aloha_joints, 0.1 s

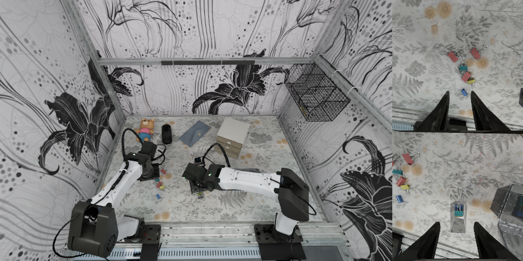R joints 65 103 76 -46 13 50, 195 37 103, 33 16 -93, 25 -96 -8, 60. L joints -10 73 49 -55 -3 -19, 237 274 108, 22 5 -97, 15 -99 -2, 37. Camera -123 51 882, 64 0 -76, -1 -100 0
[-0.179, 1.278, 0.861, -0.955, -0.057, -0.335, 0.40, 1.138, 1.801, 1.331, -0.805, 0.227, 0.879, 0.65]

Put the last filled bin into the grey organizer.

[-0.175, 1.271, 0.858, -0.925, -0.031, -0.276, 0.39, 1.144, 1.811, 1.295, -0.761, 0.224, 0.885, 0.65]
